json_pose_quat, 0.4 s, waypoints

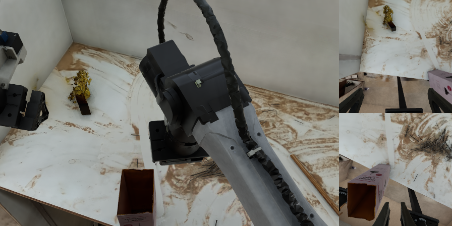R 265 -14 268, 18 13 -98, 32 -94 -7, 18. L 278 272 311, 47 -1 -89, -2 -100 0, 93. Camera -40 -59 823, 57 11 -81, 19 -98 0
{"right": {"position": [0.265, -0.014, 0.268], "rotation": [0.051, -0.981, -0.159, -0.098], "gripper": 0.018}, "left": {"position": [0.278, 0.272, 0.311], "rotation": [0.004, 0.971, -0.008, 0.240], "gripper": 0.093}}

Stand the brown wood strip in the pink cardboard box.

{"right": {"position": [0.338, -0.111, 0.221], "rotation": [0.017, -0.964, -0.260, -0.054], "gripper": 0.022}}
